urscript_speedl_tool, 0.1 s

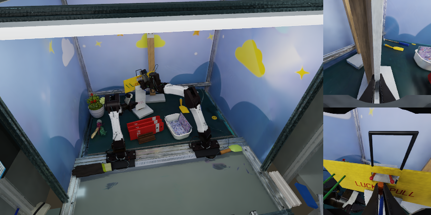R -173 733 1254, -72 17 67, 68 -1 73, 12. L -218 928 1227, 79 12 61, 61 0 -79, 9. Camera 1051, 0 62 78, 100 0 0

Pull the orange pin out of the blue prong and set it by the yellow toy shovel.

speedl(in_tool([0.000, 0.000, 0.000, 0.00, 0.00, 0.00]), a=5) # right
rq_move(255) # right
speedl(in_tool([0.000, 0.000, 0.000, 0.00, 0.00, 0.00]), a=5) # left
rq_move(255) # left
